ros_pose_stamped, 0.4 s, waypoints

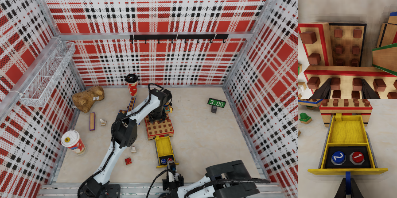R 102 -46 39, 87 12 -48, 14 -99 0, 8. L 374 12 78, -1 2 -100, 17 -99 -2, 45. Camera -122 57 899, 64 0 -77, -1 -100 -1
right_pose: {position: {x: 0.1024, y: -0.0461, z: 0.0394}, orientation: {x: -0.857, y: -0.060, z: -0.510, w: 0.033}}
right_gripper: {position: 0.0080}
left_pose: {position: {x: 0.3735, y: 0.0124, z: 0.0784}, orientation: {x: -0.996, y: -0.086, z: 0.005, w: 0.009}}
left_gripper: {position: 0.0451}

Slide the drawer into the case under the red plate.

right_pose: {position: {x: 0.1142, y: -0.0425, z: 0.0408}, orientation: {x: -0.860, y: -0.060, z: -0.506, w: 0.033}}
right_gripper: {position: 0.0000}
left_pose: {position: {x: 0.3603, y: 0.0168, z: 0.0520}, orientation: {x: -0.995, y: -0.082, z: 0.040, w: 0.034}}
left_gripper: {position: 0.0310}
